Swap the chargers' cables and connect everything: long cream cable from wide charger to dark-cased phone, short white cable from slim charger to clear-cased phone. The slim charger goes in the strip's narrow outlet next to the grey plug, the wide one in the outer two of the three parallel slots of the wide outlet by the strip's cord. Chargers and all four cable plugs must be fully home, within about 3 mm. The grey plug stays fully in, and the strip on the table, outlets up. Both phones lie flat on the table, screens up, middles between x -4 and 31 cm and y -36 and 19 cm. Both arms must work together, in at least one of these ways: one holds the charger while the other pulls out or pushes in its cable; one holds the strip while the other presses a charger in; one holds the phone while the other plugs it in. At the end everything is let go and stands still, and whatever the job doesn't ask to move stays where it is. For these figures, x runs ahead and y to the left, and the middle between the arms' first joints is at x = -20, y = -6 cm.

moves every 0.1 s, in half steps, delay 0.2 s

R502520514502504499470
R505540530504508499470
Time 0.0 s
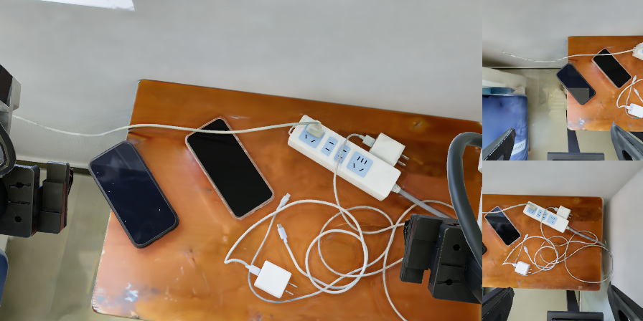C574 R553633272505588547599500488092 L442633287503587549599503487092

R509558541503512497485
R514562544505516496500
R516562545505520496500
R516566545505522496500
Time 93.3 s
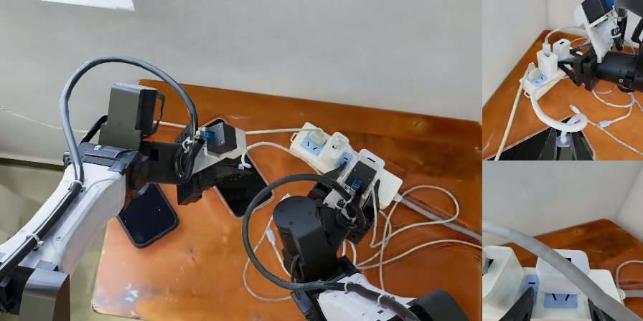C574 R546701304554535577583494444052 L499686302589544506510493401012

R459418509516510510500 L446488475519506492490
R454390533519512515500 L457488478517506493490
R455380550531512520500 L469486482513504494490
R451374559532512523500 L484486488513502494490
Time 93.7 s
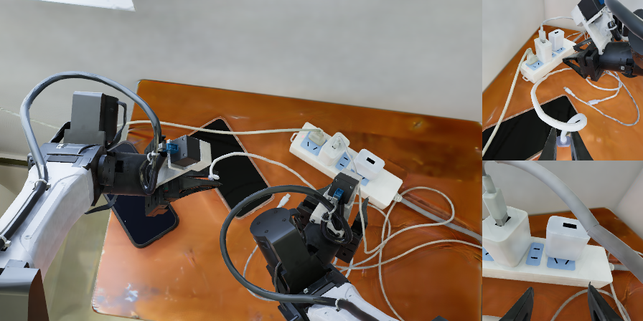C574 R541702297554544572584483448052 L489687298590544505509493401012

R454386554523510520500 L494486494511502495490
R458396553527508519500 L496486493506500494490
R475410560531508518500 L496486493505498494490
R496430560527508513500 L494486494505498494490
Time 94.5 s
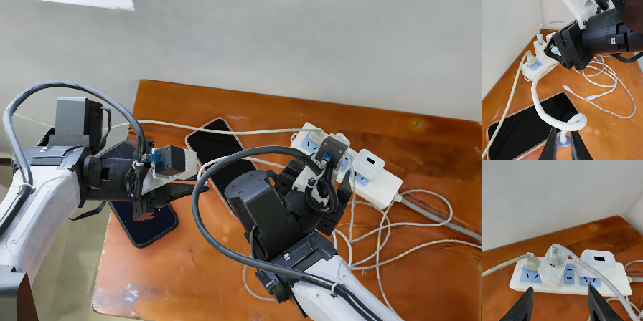C574 R533691306549549572585493447052 L486685296591541506507498400012

R512458546518508498500
R509452543519508500500
R507452542521508500500
R507454544521508500500
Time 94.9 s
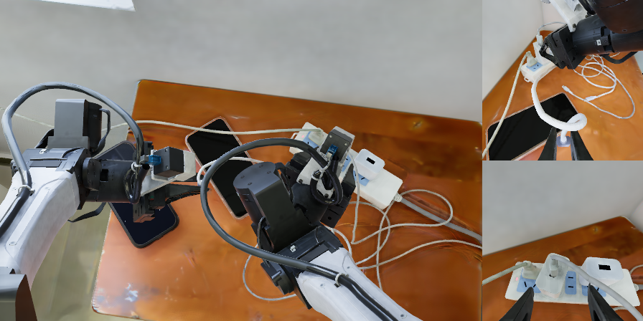C574 R535693309549549572585493447052 L486685296591541506508498400012

R509458543521508500500
R511458541518508498500
R509454535518510498500
R506450534518510498500
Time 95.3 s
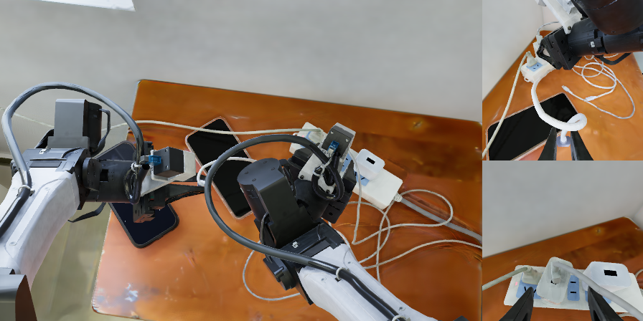C574 R535694310548549573585494448052 L486685296591541506508498400012

R504448532521510500500
R506446532521510500500
R506448532521510500500
R508454525518510498500
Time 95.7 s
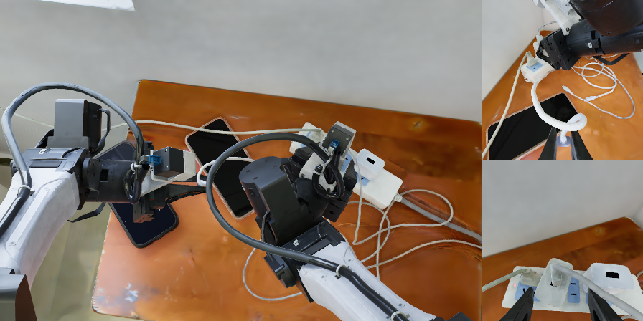C574 R535694311548549573585494448052 L486685296591541506508499400012

R510470514511508496500
R508484504505506496500
R505490503
R503494501
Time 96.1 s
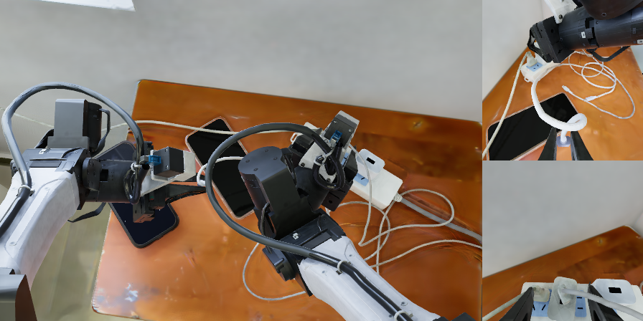C574 R536689315550544574583498445052 L486685296591541506508499400012

hold
hold
hold
hold
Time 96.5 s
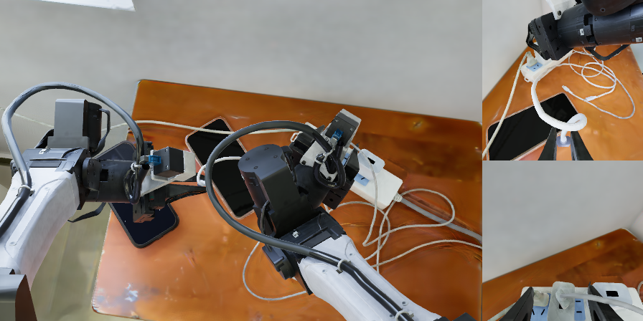C574 R536688315552542574582498443052 L486685296591541506508499400012

R499502498500498500460
R499502498500498500460
R499502498500498500469
R497502499500498500487
R497502499500498500489
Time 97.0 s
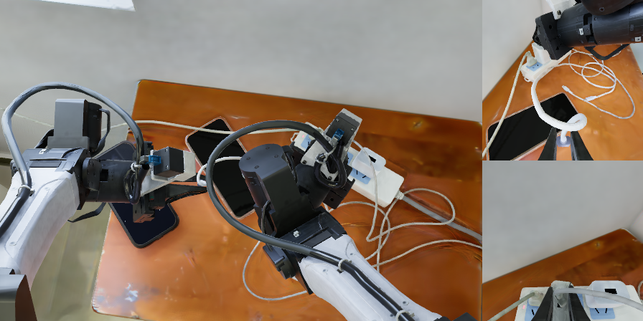C574 R536687315552542574582498443013 L486685296591541506508499400012

R497502499500498500489
R497504497500500500489
R499504496
R499504498
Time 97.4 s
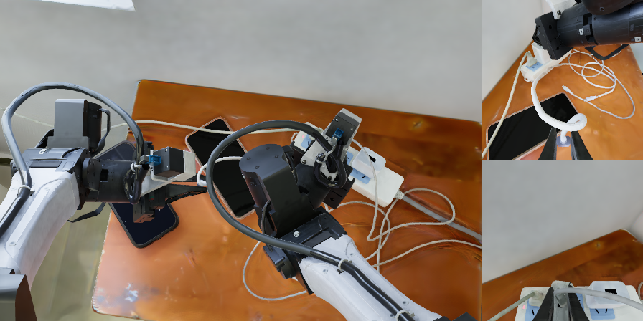C574 R536687315552542575583498444012 L486685296591541506508499400012

R499504498
R499504498
R499490498
R501476497
R501464497498498501490
R502450499501496502490
R506448500505480503490
R513448500508466504490
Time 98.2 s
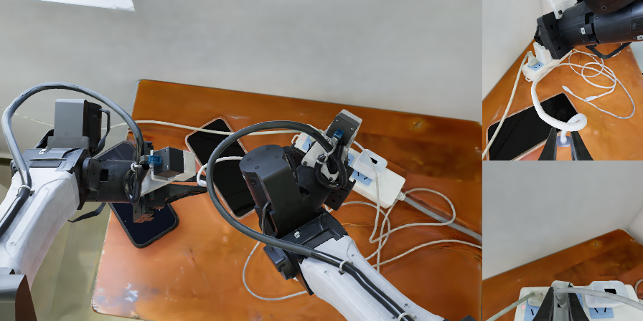C574 R537687314552543574583496444012 L486685296591541506508499400012

R519454494503456501490
R520474492497450497490
R514492490494444494490
R509498489492440494490
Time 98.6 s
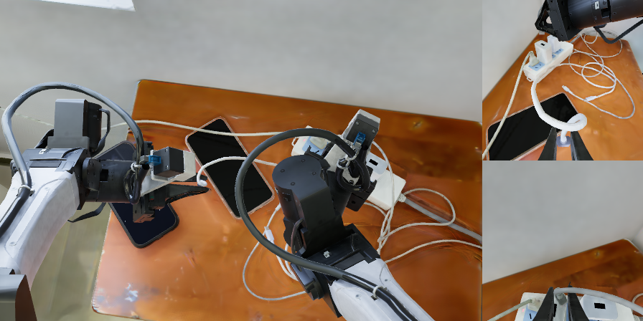C574 R541681313541541582589502455012 L486685296591541506508499400012

R503492489494438495490
R497486490497436499490
R493486490500434500490
R491486490500436500490
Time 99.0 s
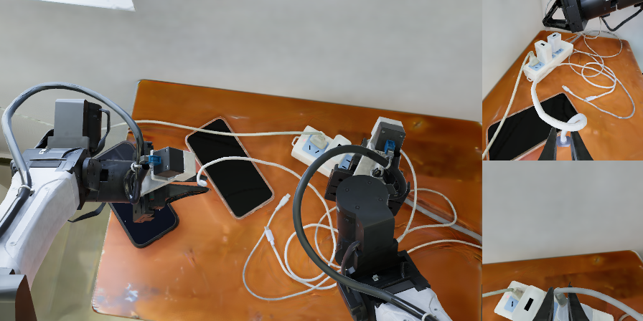C574 R547682311522543588597499477012 L486685296591541506508499400012

R482486491502448499490
R479486492504454501490
R481486491504458501490
R489486491503462503490
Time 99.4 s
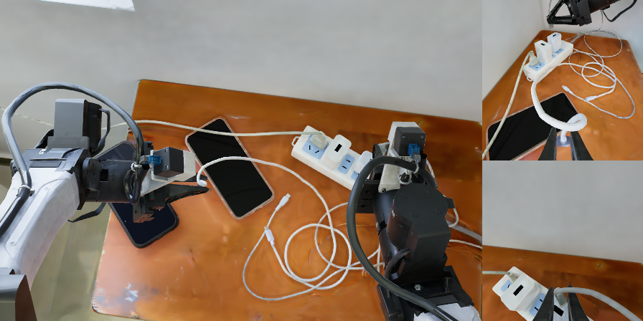C574 R550683310501544590600498499012 L486685296591541506508499400012

R486488494505470503490
R482494495505478503490
R482498495504484501490
R488500495501490502490
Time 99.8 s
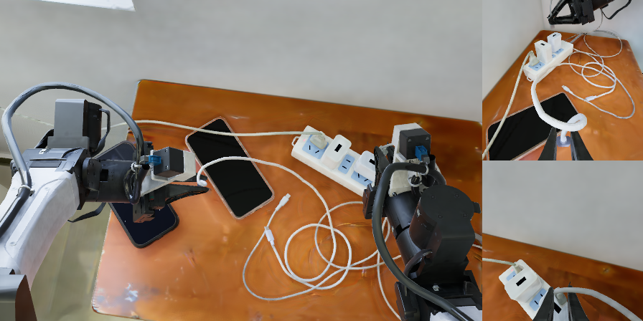C574 R550683309489544589599499513012 L486685296591541506508499400012

R492502496499492503490
R495502497499494503490
R495502497
R495502497
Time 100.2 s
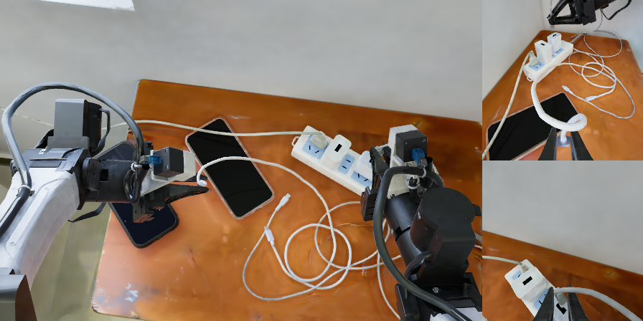C574 R549682309486543589599499516012 L486685296591541506508499400012

R495502497
hold
hold
hold
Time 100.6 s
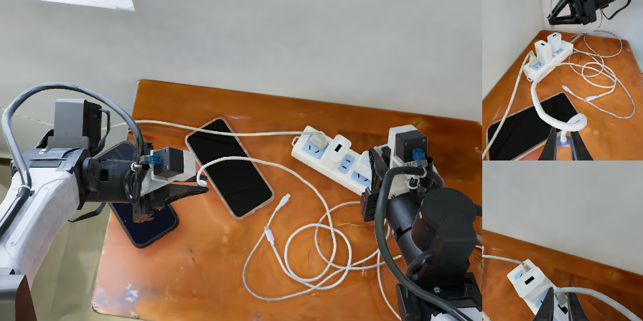C574 R548682309484542589598500518012 L486685296591541506508499400012

hold
hold
R503504497
R505504496
R507506496498502501490
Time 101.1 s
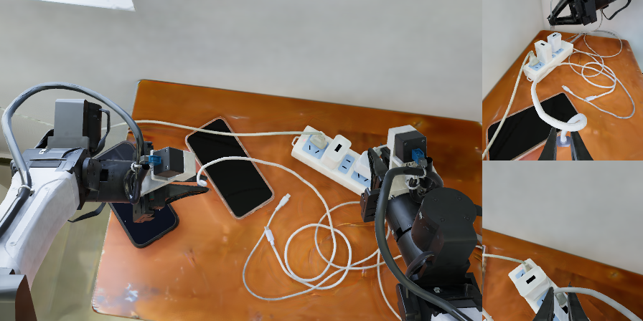C574 R548683309483543589598500518012 L486685296591541506508499400012

R506504498
R506504498
R505506496499502498490
R503504497
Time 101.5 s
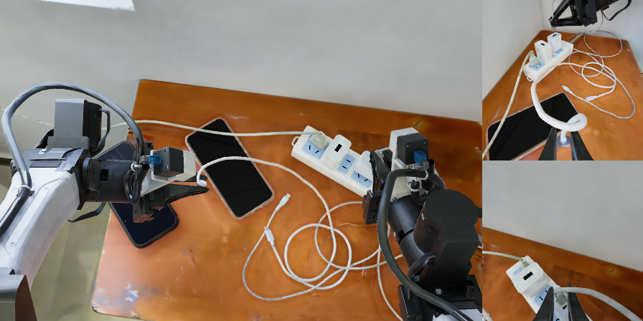C574 R549684308484544588598500518012 L486685296591541506508499400012

hold
R503496501
R501496504
R503496503
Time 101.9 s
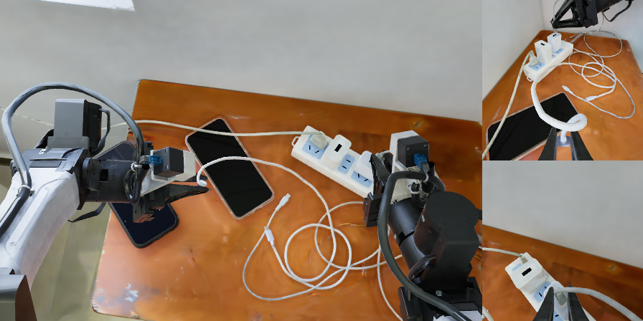C574 R549685307484545588598500517012 L486685296591541506508499400012

R503496501
R501496502
R501496502
R501496502
hold
R501500504
R501502504498500501490
R499508504
R500510506
R500514506
R500512506496500501490
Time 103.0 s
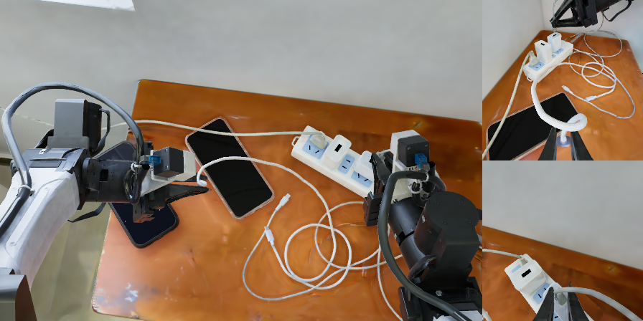C574 R549685307485544588598500517012 L486685296591541506508499400012

R499510504
R499512504494500500490
R499512504
R499512504
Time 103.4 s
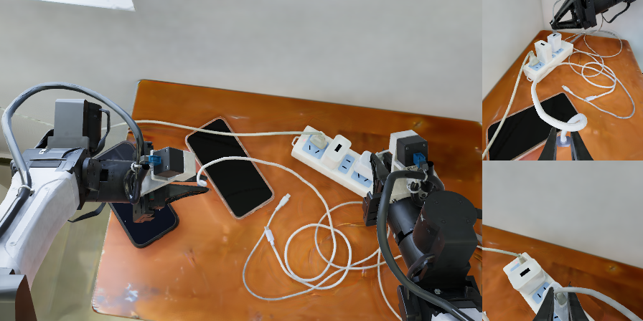C574 R549686308484545588598500517012 L486685296591541506508499400012

R499512504
R499512504
R501512504
R502510506
R501506504
R501504502
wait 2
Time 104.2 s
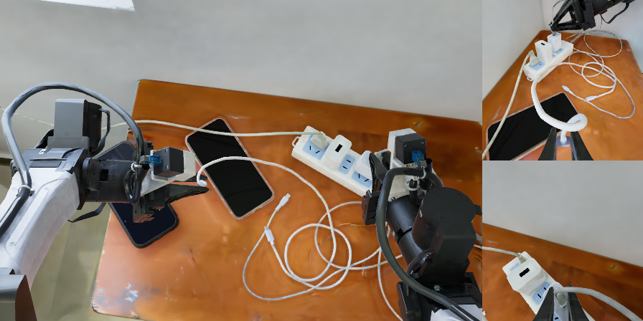C574 R549687308484546587598500518012 L486685296591541506508499400012

R500506500504500501490
R499512498507500502490
R500518492
R498524482
R498526480495498504490
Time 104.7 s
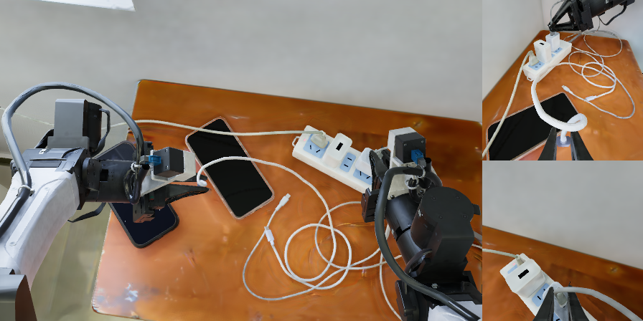C574 R549687309485544588599500517012 L486685296591541506508499400012

R497532478492498502490
R499538475490498503490
R498544473488498502490
R499550471484498503490
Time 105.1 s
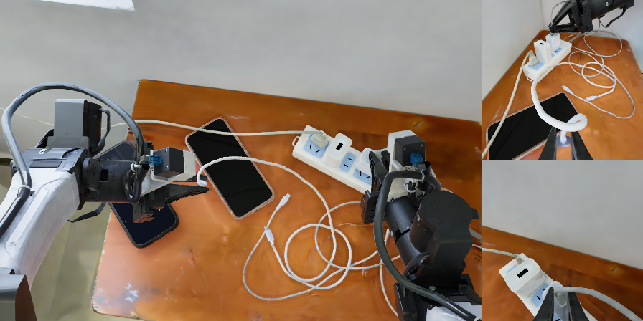C574 R549688309485543589599499517012 L486685296591541506508499400012

R498556467482498503490
R499562465482498502490
R499566463480500502490
R500574460478500503490
R500576458476500503490
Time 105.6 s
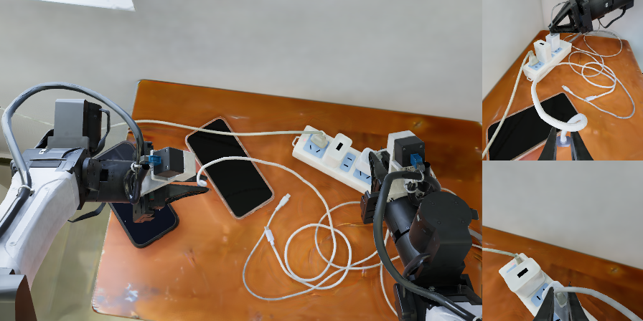C574 R549688309485542589599499517012 L486685296591541506508499400012

R500574458478500503490
R500566460480500502490
R500566460478500503490
R500566460478500503490
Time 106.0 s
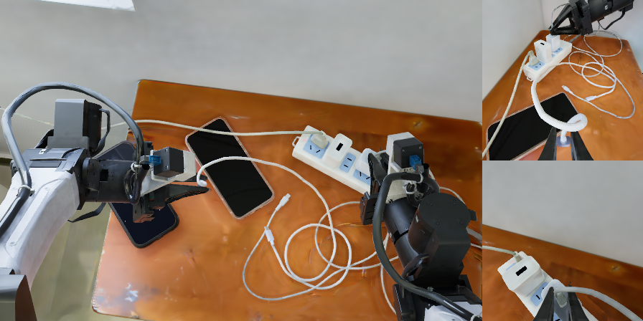C574 R549689309485543589599500517012 L486685296591541506508499400012

R500566460478500503490
R500566460478500503490
R500554466482498502490
R499544471486498502490
R499534475488498502490
R498524482492498502490
R498514486494498502490
R497506490499498503490
R496506495
R495508497
R492508502
R492508507
R490508509
R491508511
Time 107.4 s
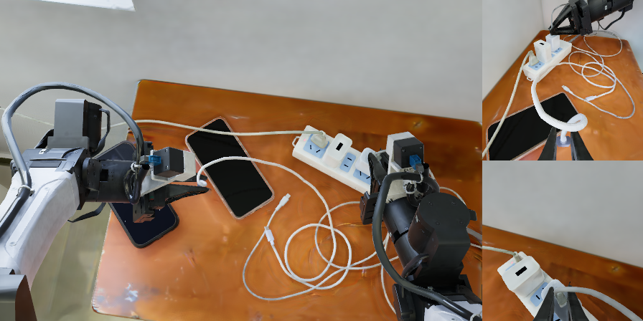C574 R549689309485543589599500517012 L486685296591541506508499400012

R492508507
R492508500
R491508497
R491508497
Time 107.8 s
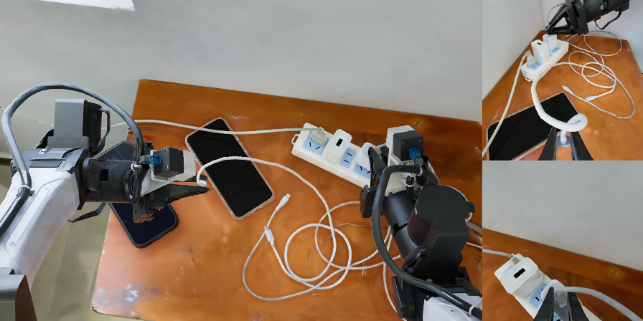C574 R550689311485543589599500516012 L486685296591541506508499400012

R491508497
R491508497
R491508497
R491508497
R492508496
R492508496
R492508496
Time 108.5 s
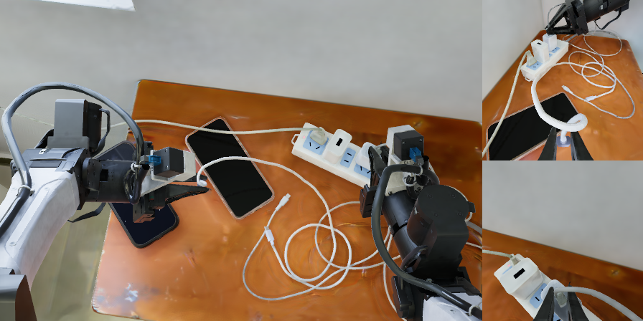C574 R550689311486543589599500516012 L486685296591541506508499400012

R492508496
R492508496
R495500497498498501515
R497492499498498501515
R498484501500498500512
R501472502
R501470502506498500500
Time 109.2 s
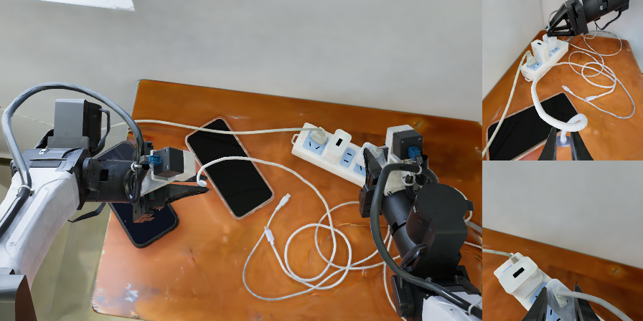C574 R550690311486544589599500516025 L486685296591541506508499400012

R501470502508498500500
R503466482506498500500
R505458463506498500500
R508450445508498500500
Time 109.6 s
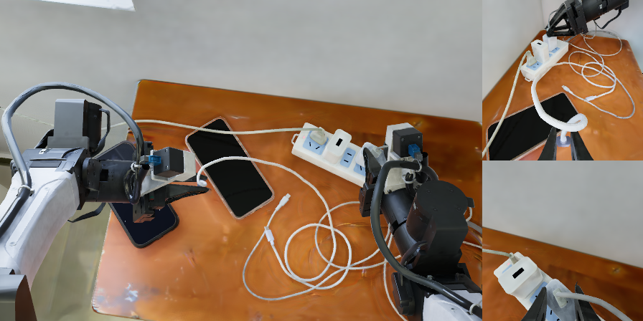C574 R550690311486546588599501516026 L486685296591541506508499400012

R513440441513500500500
R516432443515500500500 L523496507500498500490
R518434442515500500500 L547490517500496500490
R520442443510500499500 L570486518492492500490
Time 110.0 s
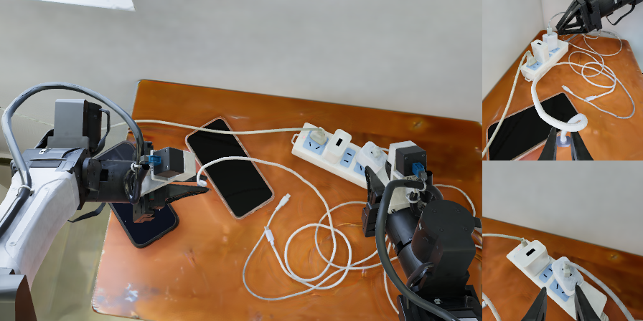C574 R549688302485548586599501517026 L486685297591541507508500400012

R520450443505500496500 L583486512484490501490
R517456453505500496500 L572492509477488501490
R518458449498502494500 L569496512475486501490
R518466438487504493500 L570496518478484503490
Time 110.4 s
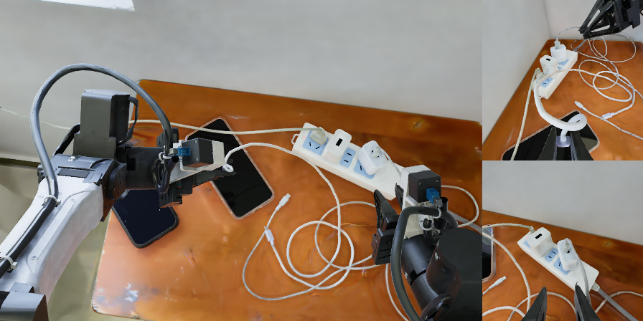C574 R551683293485551585599503516026 L496682301591539511508508401012

R518460444491504492500 L570496518480486504490
R522440457498504492500 L572496524482484503490
R524436457497506490500 L576492535488484502490
R524438463499506490500 L573490540490484503490
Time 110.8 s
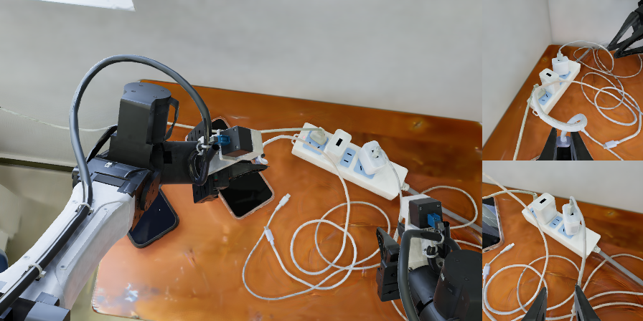C574 R551686279485566574599505516026 L508680303591540513512503401012

R524440476503506491500 L576496541489484504490
R523446480503504491500 L579496545490484503490
R522450485505504490500 L576496543492484502490
R519450500512504492500 L571500541492484502490
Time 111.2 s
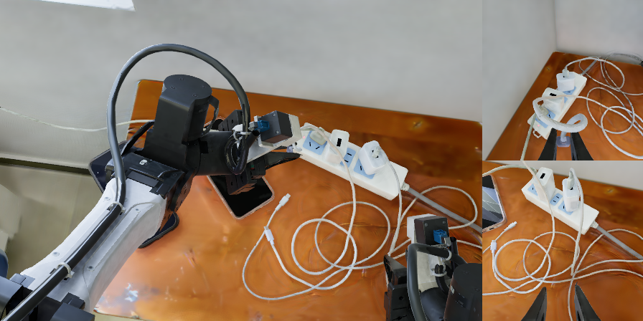C574 R553684269487576564599505514026 L519677307590540516517502401012

R516452512517504493500 L564502539494486502490
R515458514517504495500 L559504536494488502490
R515460514517502495500 L545504530497490503490
R513460515517502495500 L537512524499492503490
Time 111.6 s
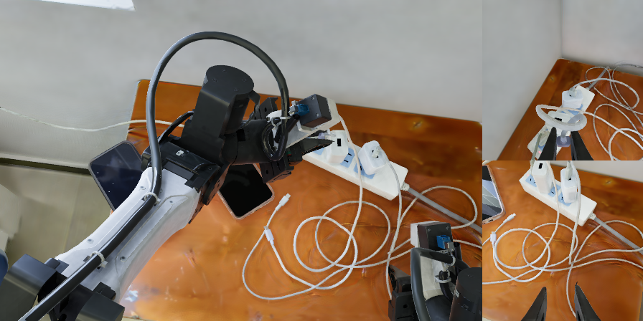C574 R553683267489578561599503514026 L530675311589541519521500402012

R513460515517502495500 L532520522498492501490
R510466514515502495500 L531526518498494501490
R509478508510502497500 L528526516496496501490
R506490505 L526520515
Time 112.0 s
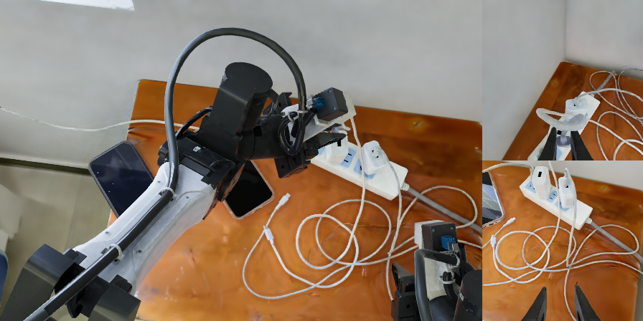C574 R554680268490576564599502513026 L534676313588542521523500403012

R503494503 L524518516
L523520514
L523522512
L520520511
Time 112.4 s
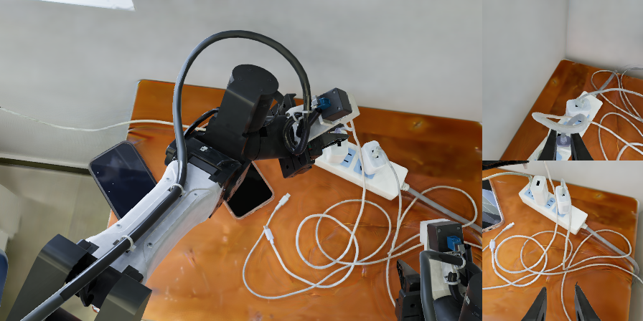C574 R555678268491574566599500513026 L535679313588542521524499403012

L518516509
L516512510
L515512508
L515512508
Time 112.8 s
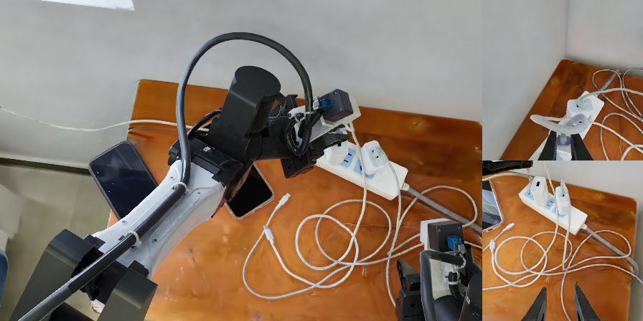C574 R555678268492574567599500513026 L536680314588542521524499403012

L515512508
L513510507
L508502506
L504496505
L501496504
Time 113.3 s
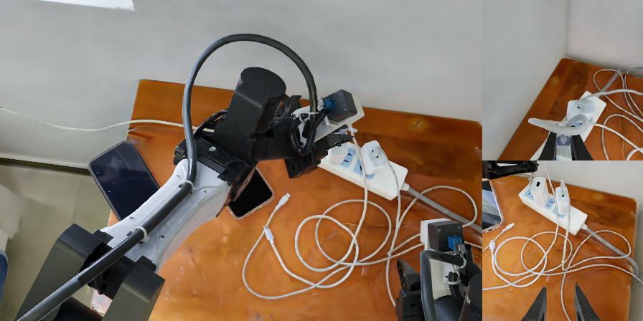C574 R555678268492574567599500513026 L537682314588543521524499403012

hold
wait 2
L502504499
L502508499
L502512499499500503490
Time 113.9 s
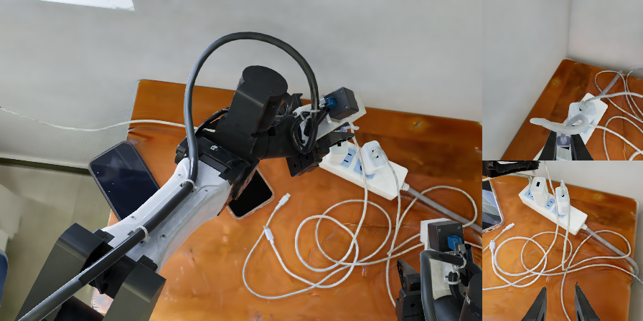C574 R555678268492574567599500513026 L538681315588542522525499403012

L501512497
L501512497
L501512496497500503490
L501514496
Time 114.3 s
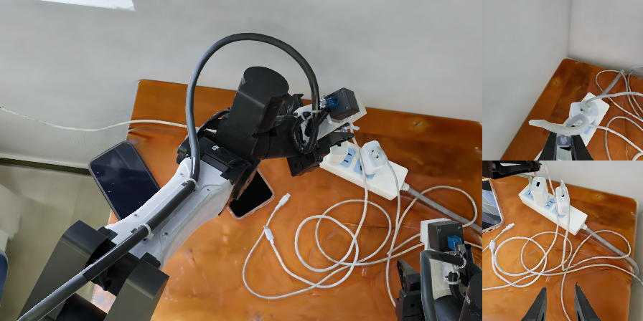C574 R555678268492574567599500513026 L538682315588542522525499403012

L501514497
L499512498
L499508498
L499504498
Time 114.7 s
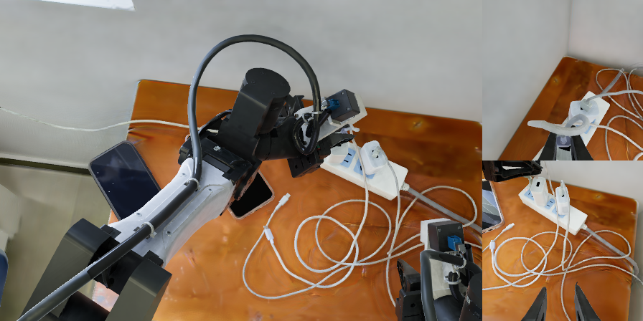C574 R555678268492574567599500513026 L538684315587543522525499403012

hold
L499504498
hold
hold
L499504498
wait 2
L499504496498500501490
L499506496
L499510496496500501490
L498512494
L499514496
L499514496496500501490
L499516496
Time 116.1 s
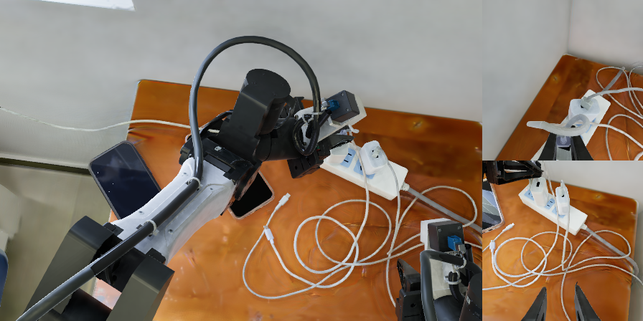C574 R555678268492574567599500513026 L538685315587544522525498403012

L499514496496500501490
L499514496
L497516497496500501490
L497514497
